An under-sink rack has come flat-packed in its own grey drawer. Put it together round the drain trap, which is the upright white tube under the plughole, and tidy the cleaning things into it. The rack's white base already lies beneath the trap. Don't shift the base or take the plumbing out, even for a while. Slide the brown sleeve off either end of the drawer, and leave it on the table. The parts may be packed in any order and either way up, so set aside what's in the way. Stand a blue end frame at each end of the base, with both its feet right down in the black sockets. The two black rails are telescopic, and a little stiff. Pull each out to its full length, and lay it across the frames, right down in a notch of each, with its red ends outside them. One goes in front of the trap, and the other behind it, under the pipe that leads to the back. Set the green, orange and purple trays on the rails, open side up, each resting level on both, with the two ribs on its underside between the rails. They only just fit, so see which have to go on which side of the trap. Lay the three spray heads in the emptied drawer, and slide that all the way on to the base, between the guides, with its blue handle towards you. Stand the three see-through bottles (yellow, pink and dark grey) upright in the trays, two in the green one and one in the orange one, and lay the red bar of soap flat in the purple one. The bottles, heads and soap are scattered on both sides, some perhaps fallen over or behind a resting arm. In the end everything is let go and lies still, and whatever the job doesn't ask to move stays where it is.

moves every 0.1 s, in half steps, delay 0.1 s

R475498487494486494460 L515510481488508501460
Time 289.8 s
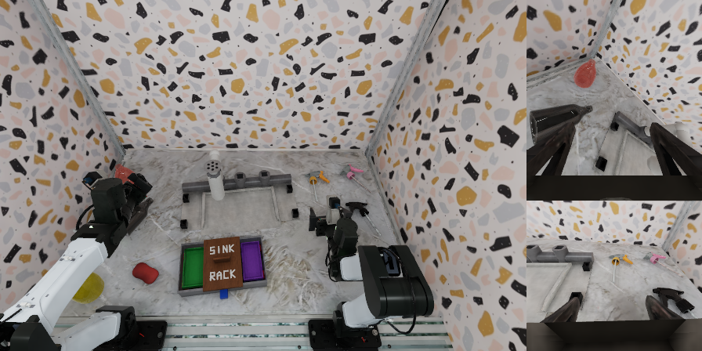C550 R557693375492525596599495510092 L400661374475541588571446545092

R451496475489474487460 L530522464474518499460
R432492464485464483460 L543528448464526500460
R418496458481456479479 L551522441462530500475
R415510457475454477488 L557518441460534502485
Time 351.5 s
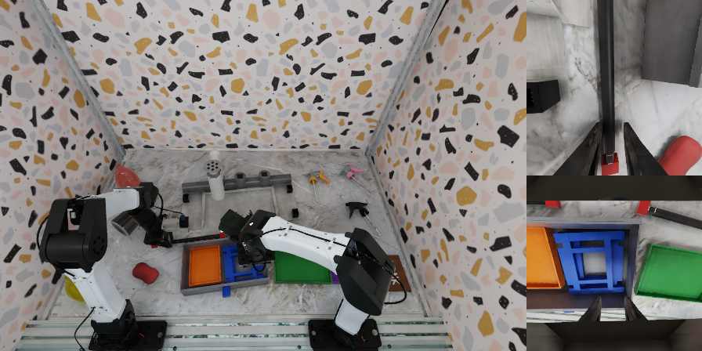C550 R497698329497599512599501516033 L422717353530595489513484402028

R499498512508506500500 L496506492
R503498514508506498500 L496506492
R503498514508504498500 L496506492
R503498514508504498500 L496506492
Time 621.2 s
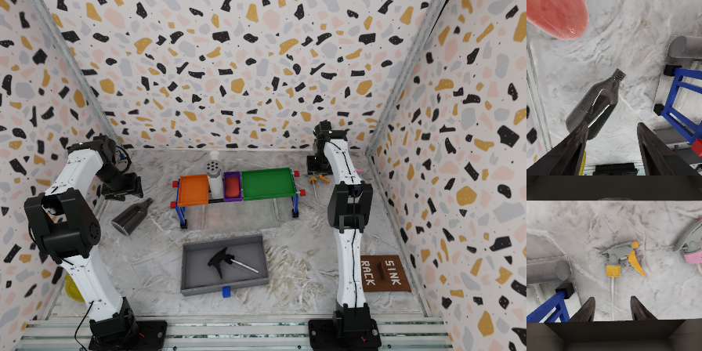C550 R557700418499597523600500501050 L390689382509599510599490511061

R498496502 L517506525499566510500
R498494500 L517508523499566510500
R498496500 L515508523499566510500
L515508523499566510500
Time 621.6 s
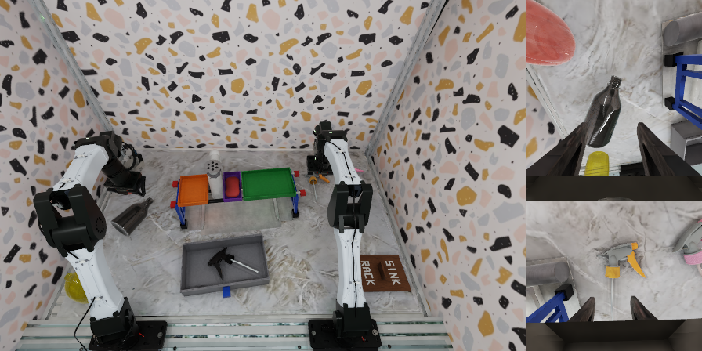C550 R557700419499597523600500501050 L390689386506599508598496483061

L515516521498554508500
L517522519498540504500
L517526517498528502500
L515526517498520500500
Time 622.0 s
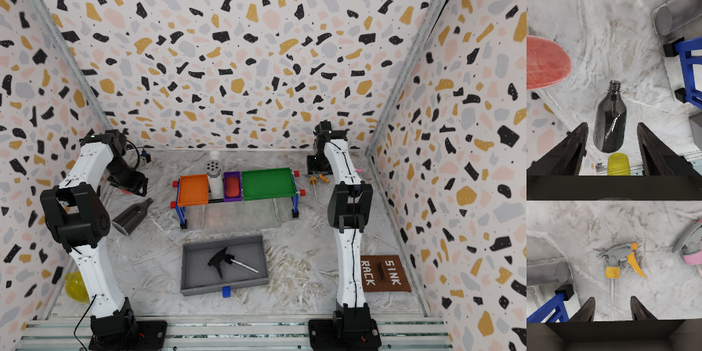C550 R557700419499597523600500501050 L391691389503600507593500462061

L515524521500516500500
L515522523502514500500
L515522525502514500500
L517518525502514500500
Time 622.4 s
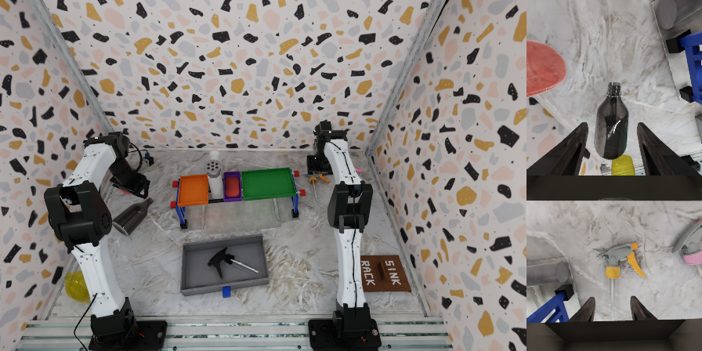C550 R557700419499597523600500501050 L391694389503600505591500458061

L515516521502512500500
L515510519502510500500
L515506515504510498500
L515506515502508498500
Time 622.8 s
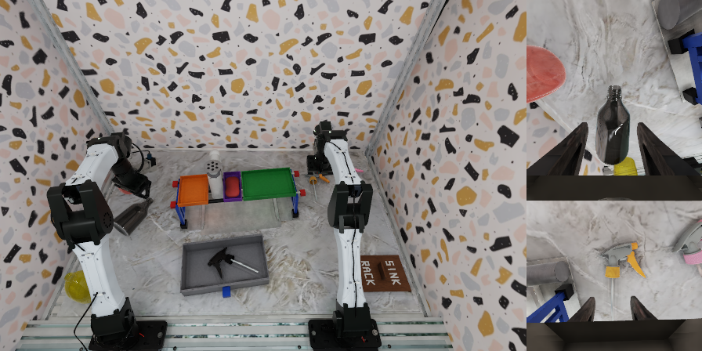C550 R557700419499597523600500501050 L391695390502600505590500456061

L515506515502508498500
L515506513502508498500
L513506511502508498500
L510504507
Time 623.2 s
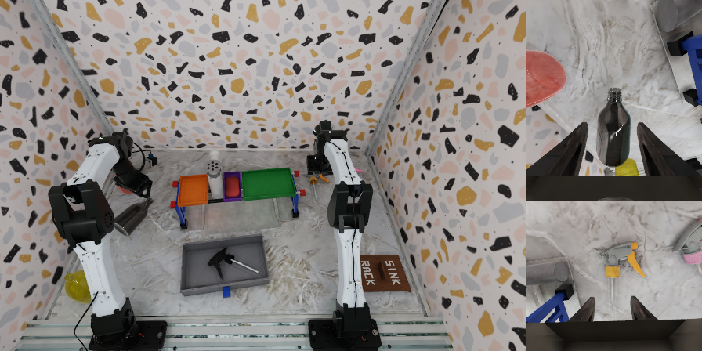C550 R557700418499597523600500501050 L392696391502600506589500454061

L506500506
L504500504
L502498502
hold
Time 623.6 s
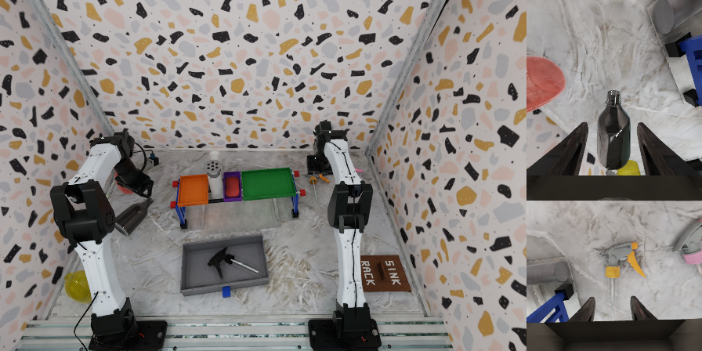C550 R557700418499597523600500501050 L393696392503600506588501453061

hold
hold
hold
hold
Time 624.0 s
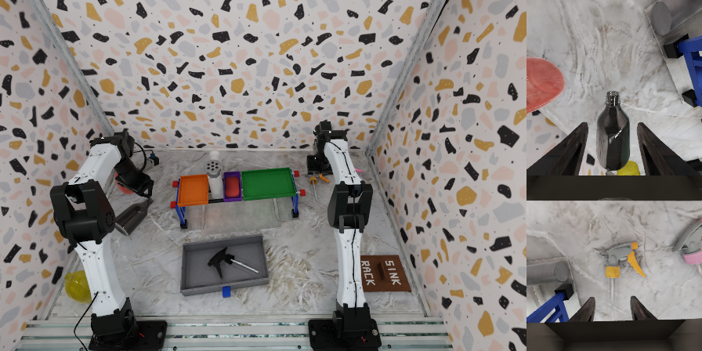C550 R557700418499597523600500501050 L393696392503600506588500452061

R499528510 L498524498500498500500
R497554518 L496546496500496500500
R497562522 L496550494
R499578520 L496554494
R499578516 L496550502
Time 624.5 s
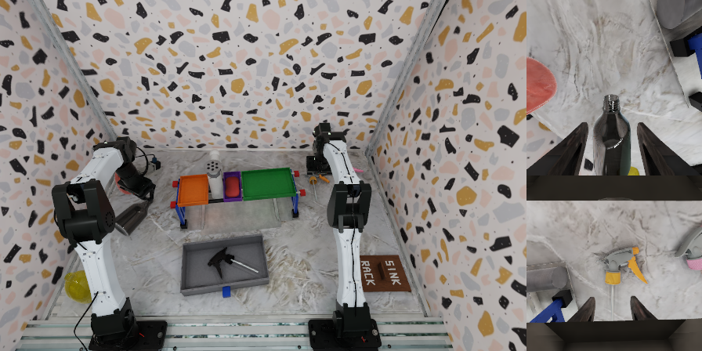C550 R557703421499597525600500501050 L393702392504600506588499452061

R499570514 L496552502
R499560512 L498550500
R500554508 L498544500
R500548506 L500540498
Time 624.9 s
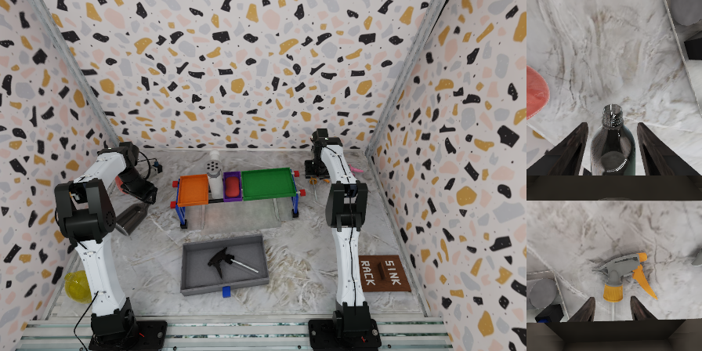C550 R557711423499597524600500501050 L393708393503600507588500452061

R500544504 L500534496
R500538502 L500532494
R500532498 L500530492
R500530496 L500532492496496500500
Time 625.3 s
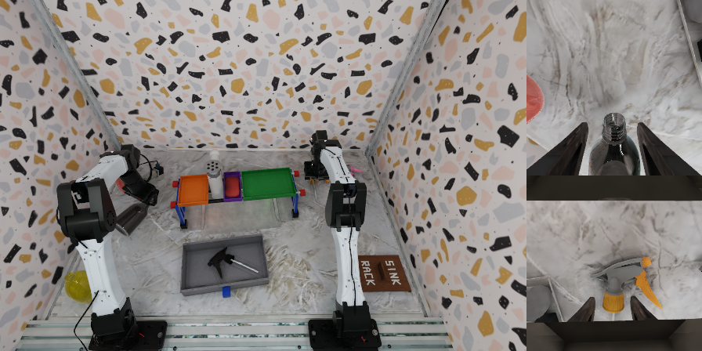C550 R557713424499597525600500501050 L393711393503600508588501452061

R500528496 L499532490494496500500
R500528494 L497528490494496500500
R500528494 L499522488494496500500
R500526494 L499516488496496500500
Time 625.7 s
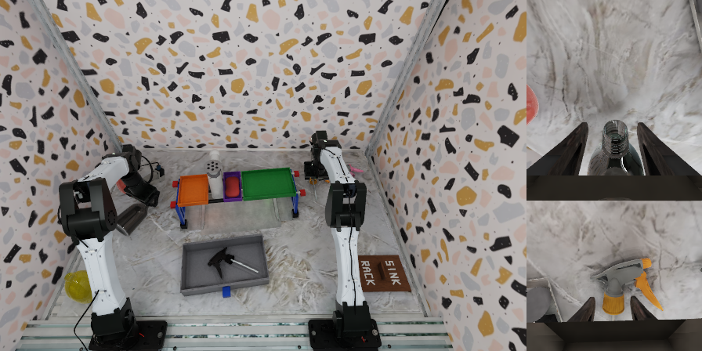C550 R557714424499597525600500501050 L393714394503600508588501452061

R500518496 L499512488496496500500
R502506500 L499512486496496500500
R502498502 L499512486496496500500
R500496502 L499508488
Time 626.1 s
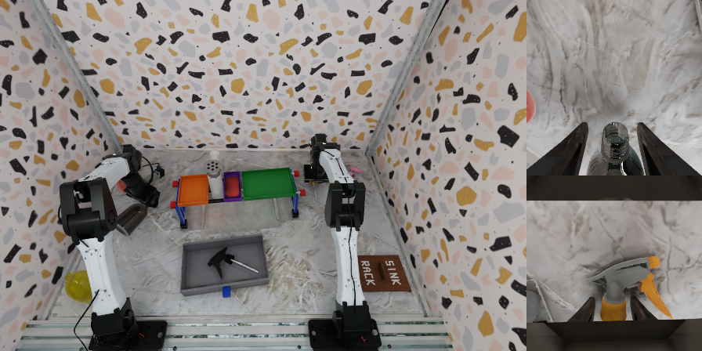C550 R557718423499597523600500501050 L393715393503600507588500453061

R500496502 L498502494
R500496502 L496498500
R500496500 L498496500
R500496500
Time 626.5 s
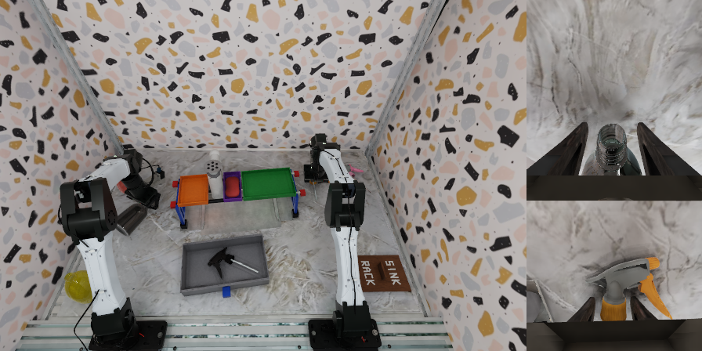C550 R557718424499597523600500501050 L393716392504600506589500454061

R500496500
L498496498
R500496500 L498496500
L498496500
L498496502
L498496502
L498496502
L498496502
L498496502
L500496502
L500496502
L500496502
L498496502
L500496502
R500496500502500500460 L500496502500500500460
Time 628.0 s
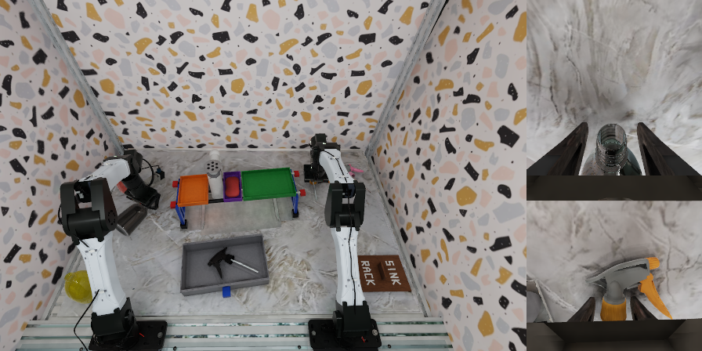C550 R557718424499597523600500501050 L393716392503600506589500454061

R500496500502500500460 L500496502500500500460
R500498500502500500469 L500496502500500500473
R500496500500500500471 L500496502500500500482
R500496500500500500471 L500496502500500500483
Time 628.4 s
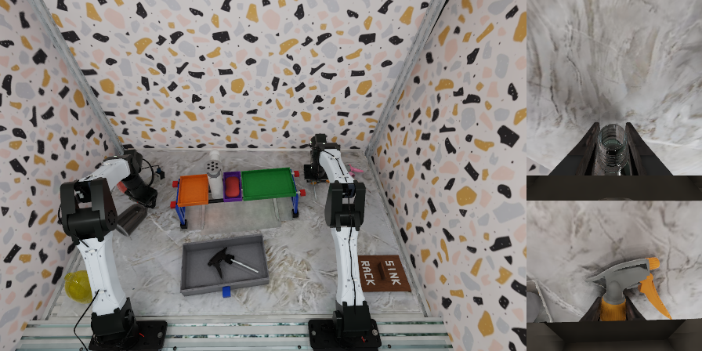C550 R557718424499597523600500501031 L393716392503600506589500454032

R500496500500500500470 L498496502500500500483
L500498502500500500483
hold
hold
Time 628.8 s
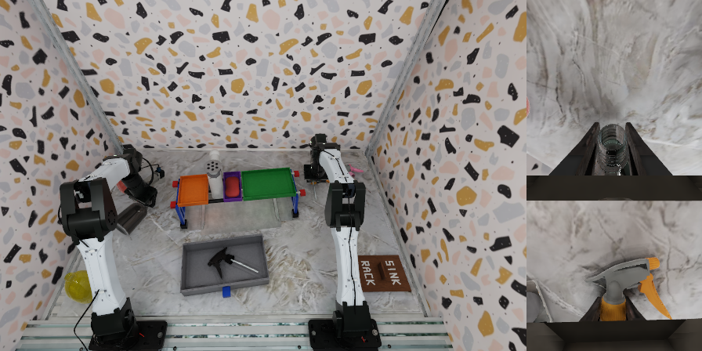C550 R557718424499597523600500501031 L393715393503600507589501454032

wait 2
R500470494 L500480498
R499442490 L500456498
R501416490 L500436500
R502396492 L500426498
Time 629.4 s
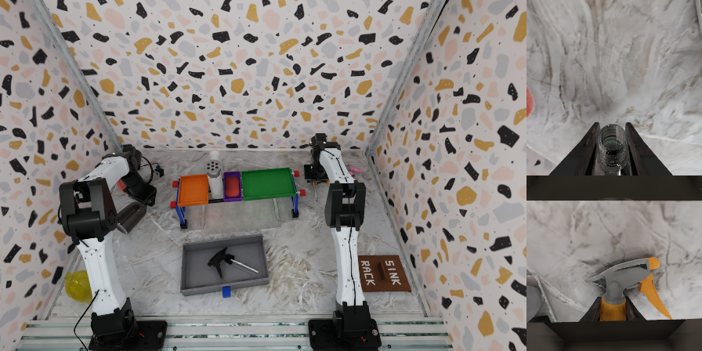C550 R557716422500598521600500501031 L393712393503600506589500454032

R502414494506500502490 L502444492
R500446492 L501462488
R499474490 L501480488
R498486496 L502488492
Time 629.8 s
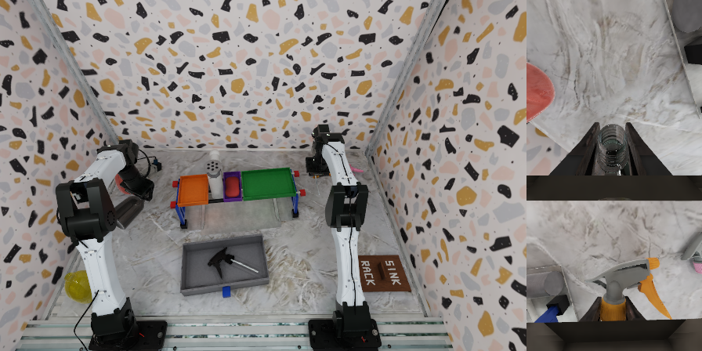C550 R557705421500597522600500501031 L393706393503600506589500454032

R498486502 L500490496
R498484504 L500490500
R498486504 L500490500
R498486504 L500490500
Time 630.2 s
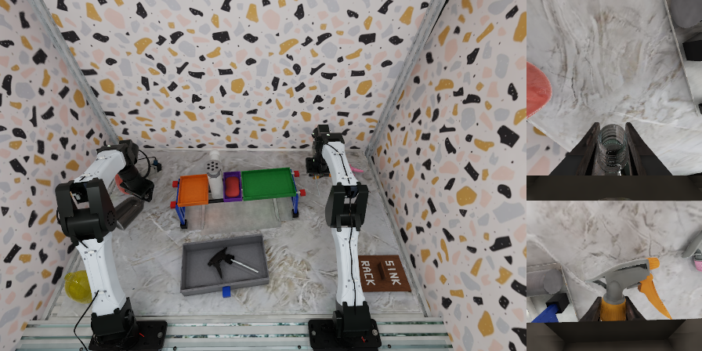C550 R557705421500598522600500501031 L393705393503600505589499454032

R498486504 L500492500
R498492502
hold
R500506502 L500504498
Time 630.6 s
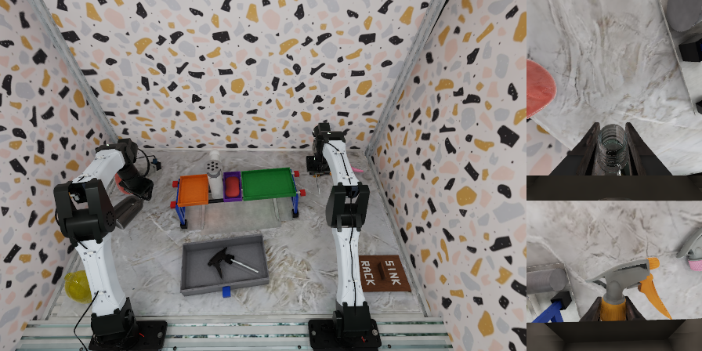C550 R557703421499597524600500501031 L393704393503600506589500454032

R500508502 L500504498
R500506500 L500504500
R498508500 L500504500
R498506500 L500504500
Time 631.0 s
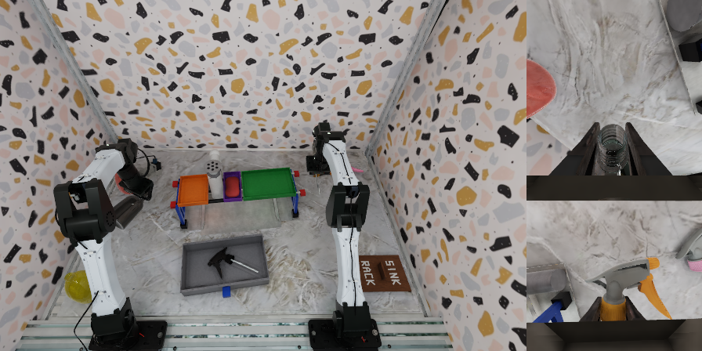C550 R557703421499597524600500501031 L393704393503600506589500454032

hold
hold
hold
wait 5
R500506498
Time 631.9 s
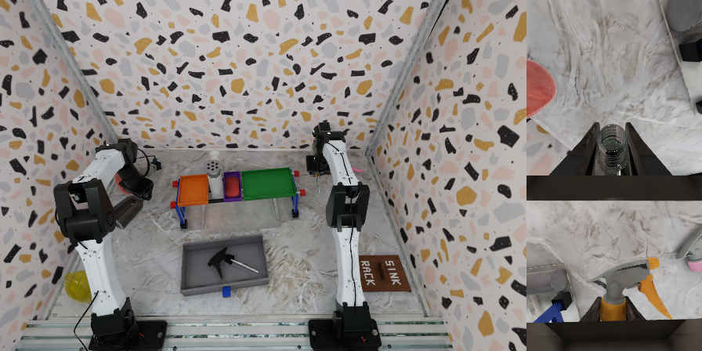C550 R557703422499597524600500501031 L393704393503600506589500454032

R502508498
R502508498
R500508498 L534468492514500491490
R500508498 L567434484525500485490
R500506498 L599400477537500478490
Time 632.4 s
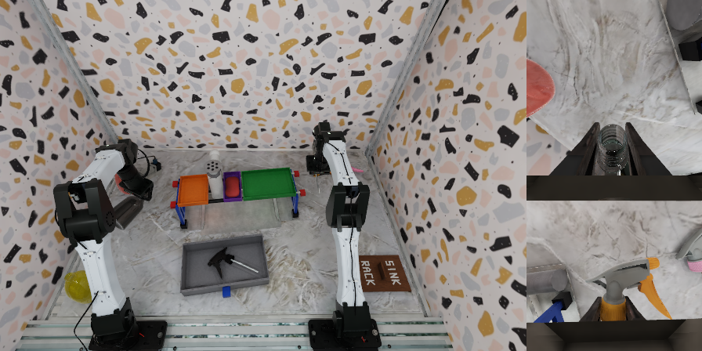C550 R557702422499597524600500501031 L394704391504600506589500454032

R500506498 L616368490551500475490
R500506498 L618364499555500473490
R500506498 L614376498552498469490
R500506498 L612390496548498469490
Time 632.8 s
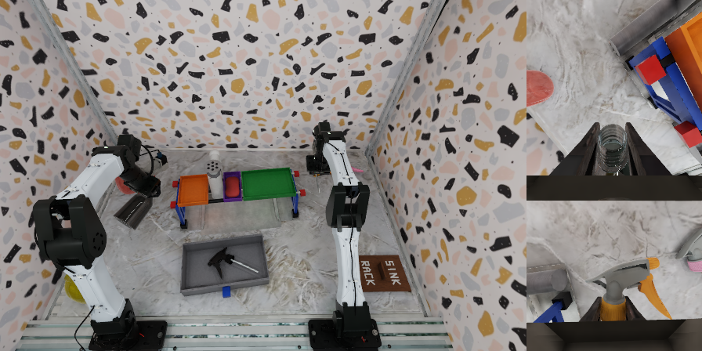C550 R557702422499597524600500501031 L410685386512596527588502452032

R500506498 L614394492546498467490
R500506498 L614388494546498467490
R500506498 L614380496548498467490
R500506498 L612376496550498467490
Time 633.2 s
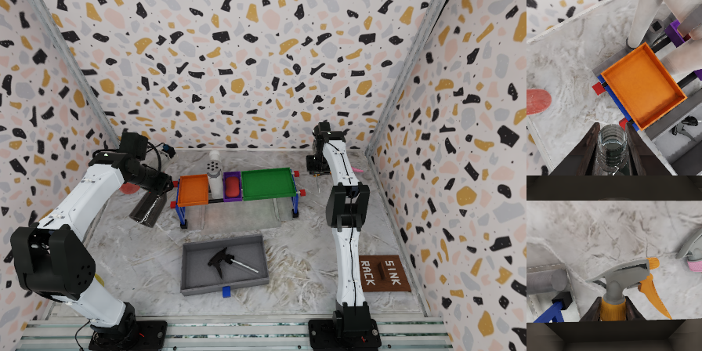C550 R557702421499597524600500501031 L427669382523586545588502452032

R500504500 L610376494550498467490
L610378496550496467490
L606378498550494467490
L597396507546492469490
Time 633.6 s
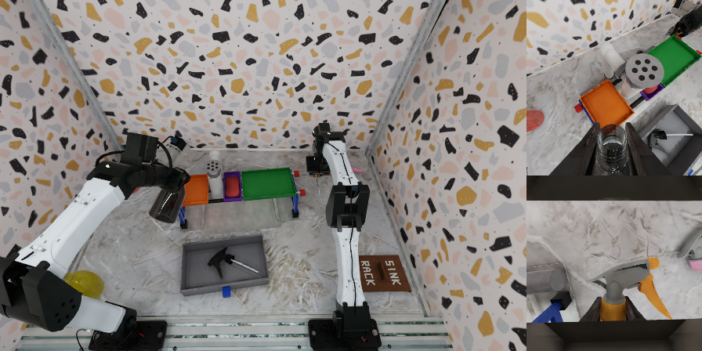C550 R557703421499597523600500501031 L445652378535571561586500450032

L587414513544492472490
L579426520543490474490
L555440521535490480490
L559444525535490478490
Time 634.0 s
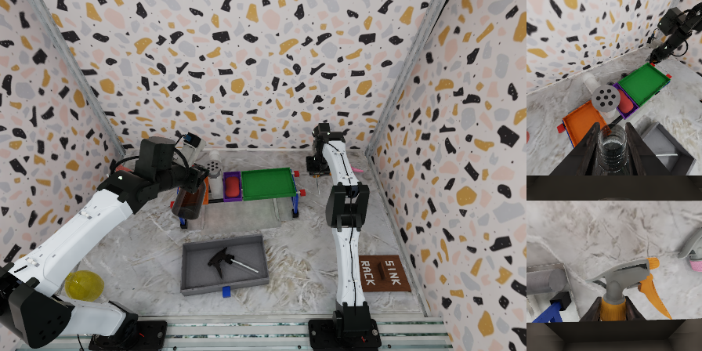C550 R557703421499597523600500501031 L461644376542556571586500449032

L568446526537490478490
L582454528539492476490
L572462526535494478490
L570470532533494478490
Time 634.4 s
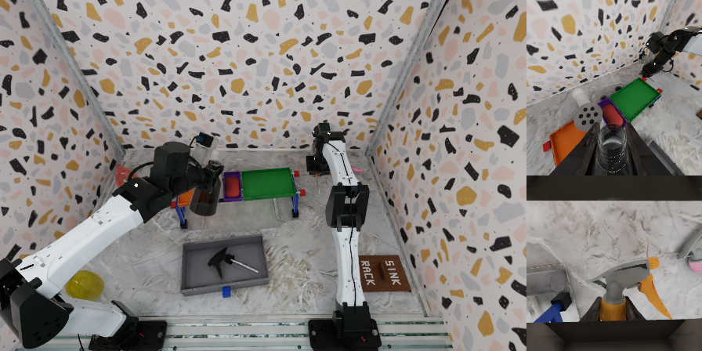C550 R557703422499597524600500501031 L472639377545544577586501449032

L574472534535492478490
L586470533537492476490
L574472526533494478490
L570468526533494476490
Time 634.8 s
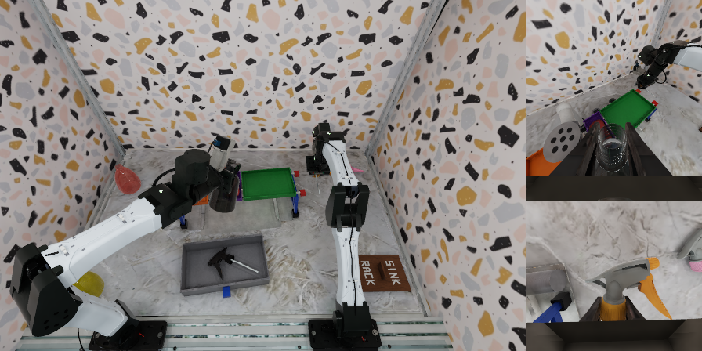C550 R557703421499597524600500501031 L484640379547533582586502449032

L570464526535494474490
L584464525539494472490
L571468518533496476490
L571464518533496476490
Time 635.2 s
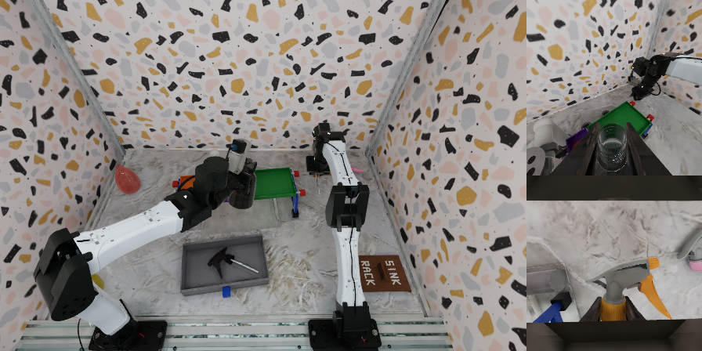C550 R557703421499597524600500501031 L496641382549521585587502450032

L569452520537496474490
L583444521543496472490
L569446514537496476490
L565446520537496474490
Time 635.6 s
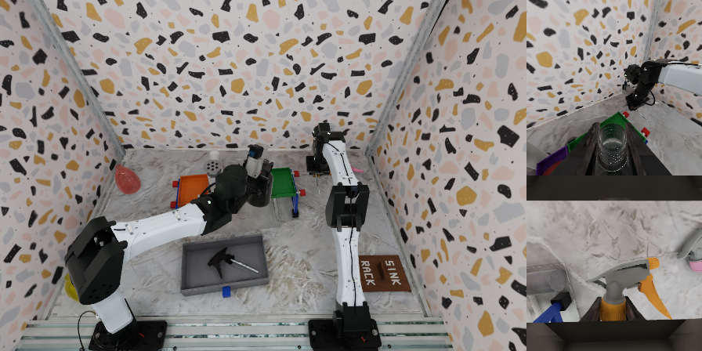C550 R557703421499597524600500501031 L508643384549510586587502450032

L562444531539496472490
L564446539539496472490
L544464544531498478490
L524470541523498485490
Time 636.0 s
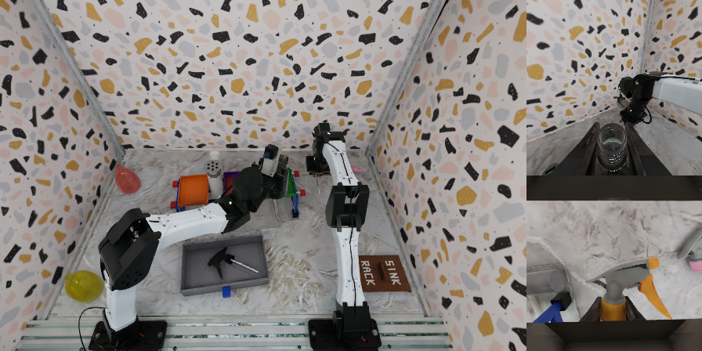C550 R557703421499597524600500501031 L519642389549496587587502451032

L508466538517500485490
L504462534515500487490
L498472534513500489490
L500482532512500491490
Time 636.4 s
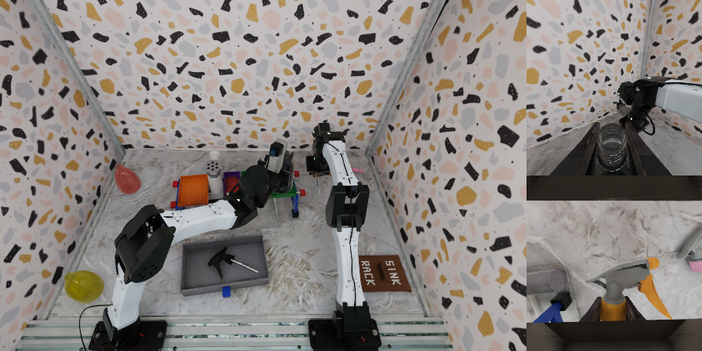C550 R557703421499597524600500501031 L522641394548491587588501452032

L503490526510502493490
L505490524510502493490
L505488522510502493490
L503488524510502493490
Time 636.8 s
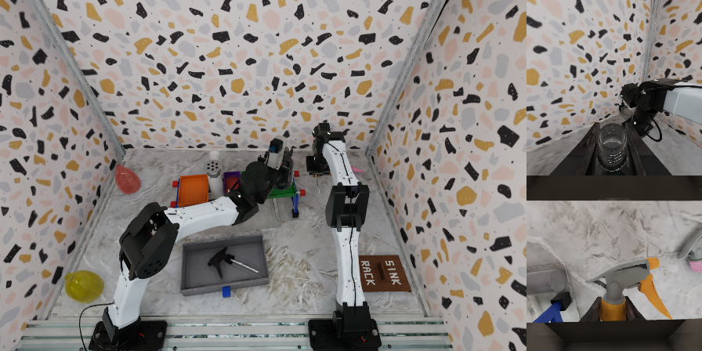C550 R557703421499597524600500501031 L522641398548491587588501452031

L501490520510502493490
L501490514510502493490
L501490510508502494490
L502486506510504493490
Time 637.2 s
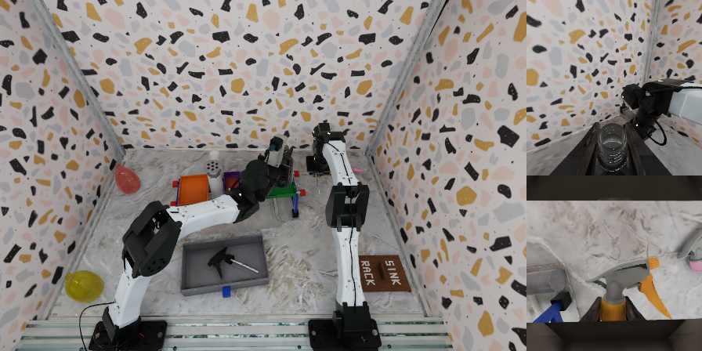C550 R557703421499597524600500501031 L522642400547490588588501453031

L502484506510502493490
L500484506510502493490
L500486506508502494490
L498486504508502496490
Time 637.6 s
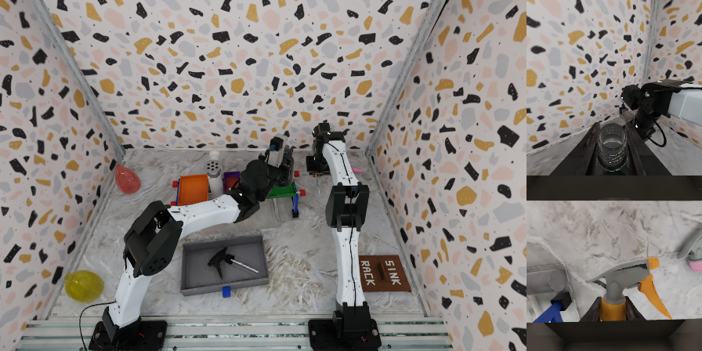C550 R557703421499597524600500501031 L522642400548489587588501452031

L498488502506500496490
L500490498
L502496498
hold
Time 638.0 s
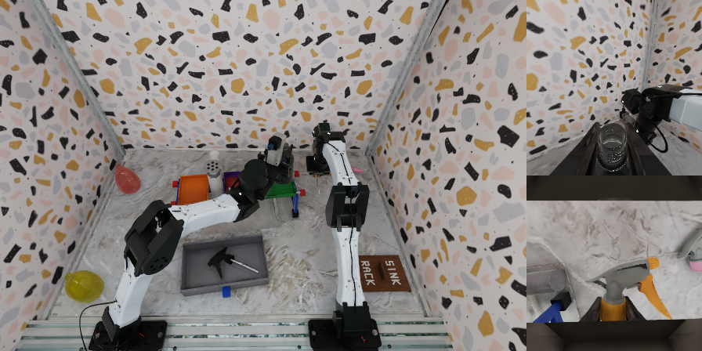C550 R557703421499597524600500501031 L522640401548485586587500451031

L502504500
L502506500
L502506498
L502504498
L500504498
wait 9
L498508500
L496514498
L496518498
L496520496
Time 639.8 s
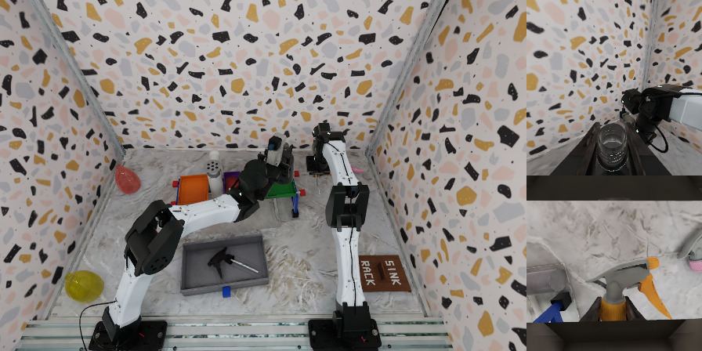C550 R557703421499597524600500501031 L522641401548485586587500452031

L494514496
L494508496
L494500496
L496494498
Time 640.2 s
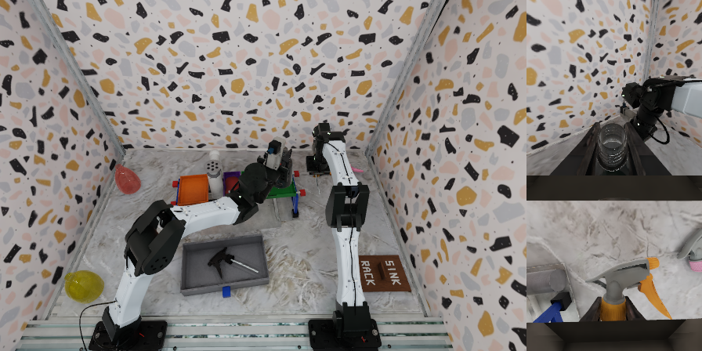C550 R557703421499597524600500501031 L521645400548488587587501452031

L496498498
L496504498
L496510498
L498514500
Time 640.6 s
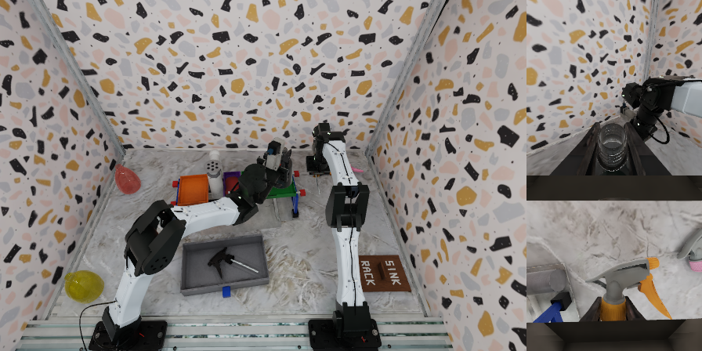C550 R557703421499597524600500501031 L521645400548487587587501452031

L498518500
L498522500
L498528500
L500528502
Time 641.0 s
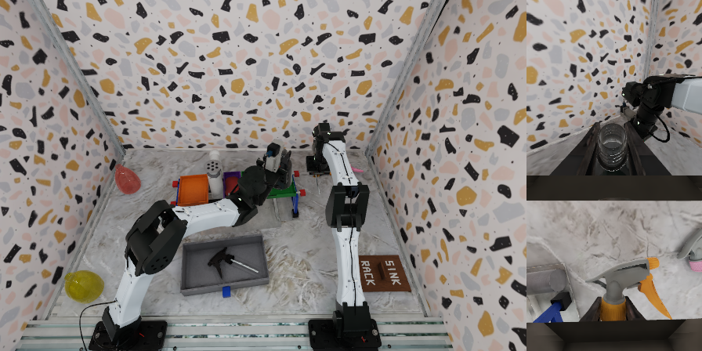C550 R557703421499597524600500501031 L521646400548486587587501452031

L500526502
L500522502
L498524500
L498524500
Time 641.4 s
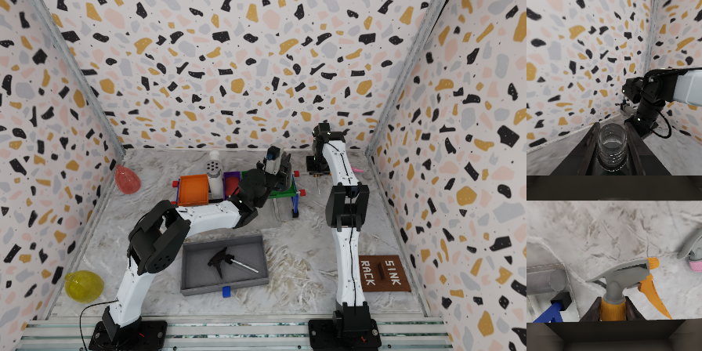C550 R557703421499597524600500501031 L521649400548486587587501452031

L498524500
L500526502
L500526502
L500526502
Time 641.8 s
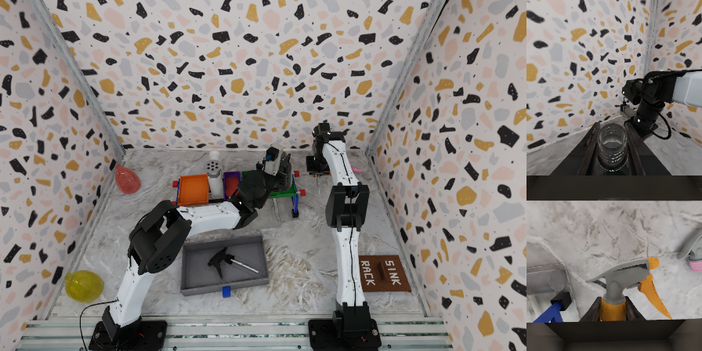C550 R557703421499597524600500501031 L521649400548484586587500452031

L502526502
L502526502
L502526502
L502526502496500504490
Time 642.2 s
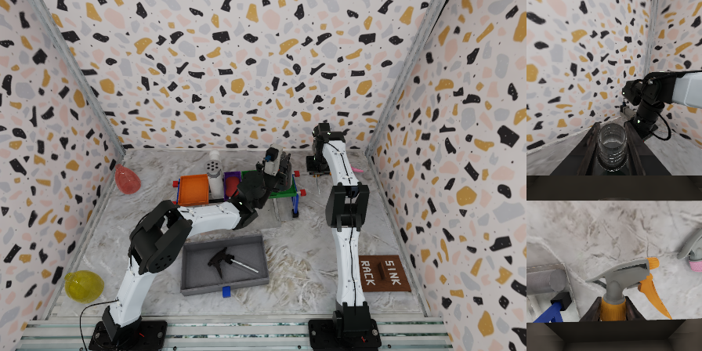C550 R557703421499597524600500501031 L520649400548482586587499451031

L502526504494500506490
L500500500500500500490
hold
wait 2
R495484476500494500490 L500500500500500500524
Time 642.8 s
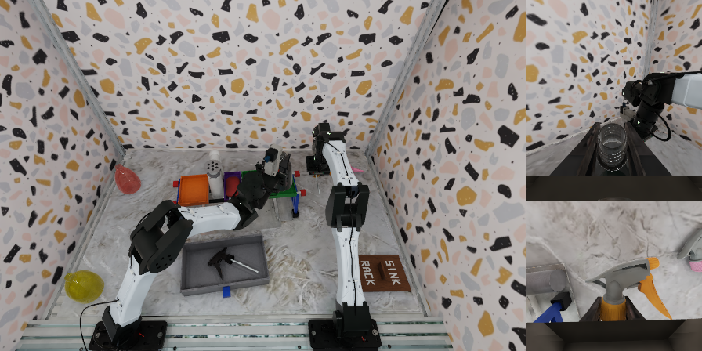C550 R557703421499597524600500501031 L520649400547481586587499451031

R487466453500486500490 L500500500500500500524
R482446431500480500490 L500500500500500500518
R484424461512484501490 L500484498
R478408469518480501490 L498470496504500496500
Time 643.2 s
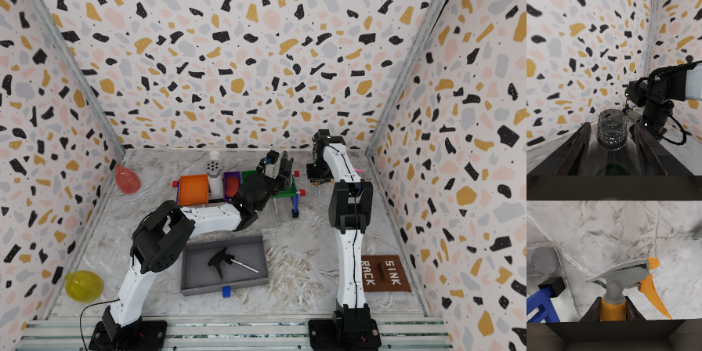C550 R557705412499599516600500505031 L521653400548485586587500452054

R474416459516478501490 L498468496506500494500
R470430436508474502490 L498470496506500494500
R475444449506480502490 L498470496506500494500
R475440451508478502490 L498470498506500494500
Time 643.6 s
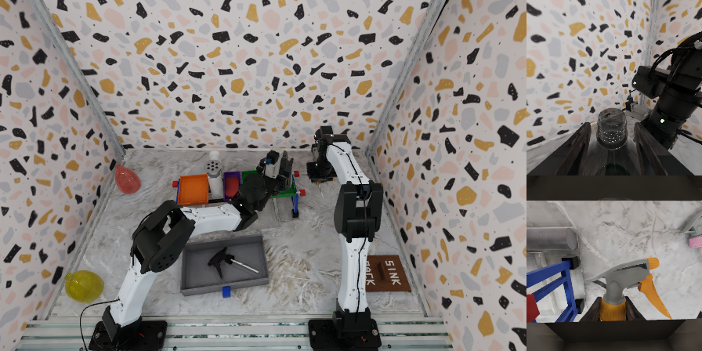C550 R554694405497598520599500513031 L521653400548485586587500452054

R477438445506478502490 L496470498506500496500
R474436425504474502490 L496470498506500496500
R477444443504480502490 L498472496504500496500
R477442439504478502490 L482480473
